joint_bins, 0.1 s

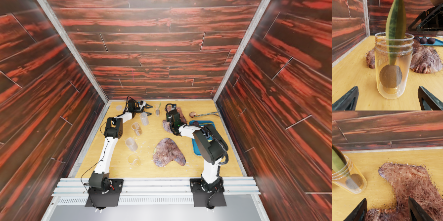R joints 28 109 59 25 19 16, 483 -108 122, 90 12 -41, 8 -99 -10, 59. L joints -7 165 126 22 83 16, 571 76 58, 0 -100 -4, -100 0 1, 83. Camera -46 -66 797, 64 0 -77, -1 -100 -1

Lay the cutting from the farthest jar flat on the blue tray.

136 133 131 138 132 123 165 128 128 128 128 128 128 232
